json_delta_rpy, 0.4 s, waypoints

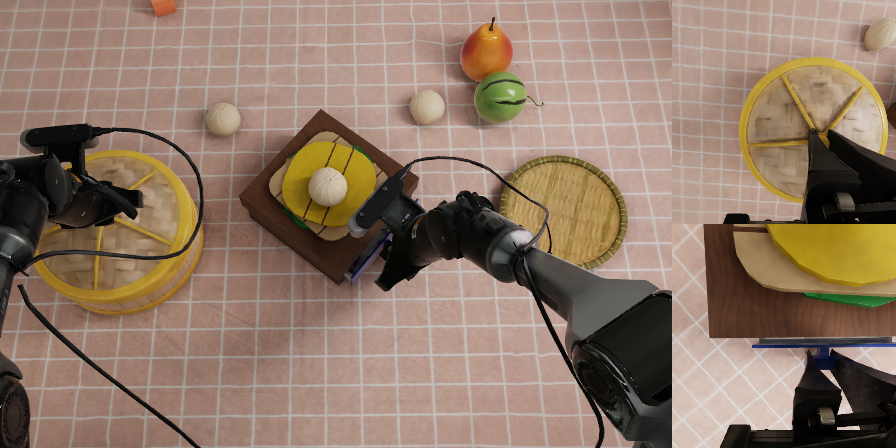R 343 -78 28, 21 23 -95, 74 -67 0, 24. L 392 311 114, 29 1 -96, 3 -100 0, 15. Camera 16 7 941, 38 0 -93, -5 -100 -2

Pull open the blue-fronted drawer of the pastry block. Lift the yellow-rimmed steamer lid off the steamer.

{"right": {"position": {"x": -37.4, "y": -45.0, "z": 1.0}, "rotation": {"roll": -0.5, "pitch": 0.2, "yaw": 0.0}, "grip": 0.19}, "left": {"position": {"x": -8.3, "y": 29.5, "z": 32.8}, "rotation": {"roll": 0.2, "pitch": -0.5, "yaw": 4.0}, "grip": 0.10}}
